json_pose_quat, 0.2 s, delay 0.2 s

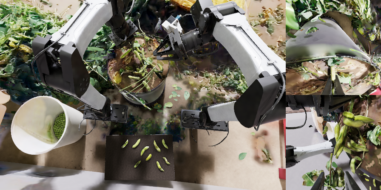R 189 2 434, -29 88 -37, 2 -38 -92, 33. L 280 121 336, -2 -21 -98, 64 -75 15, 5. Camera -71 5 927, 22 7 -97, 9 -99 -6
{"right": {"position": [0.189, 0.002, 0.434], "rotation": [0.548, -0.823, -0.090, 0.118], "gripper": 0.033}, "left": {"position": [0.280, 0.121, 0.336], "rotation": [0.097, 0.935, 0.337, -0.044], "gripper": 0.005}}

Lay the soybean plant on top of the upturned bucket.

{"right": {"position": [0.194, -0.016, 0.446], "rotation": [0.563, -0.812, -0.090, 0.123], "gripper": 0.034}, "left": {"gripper": 0.000}}
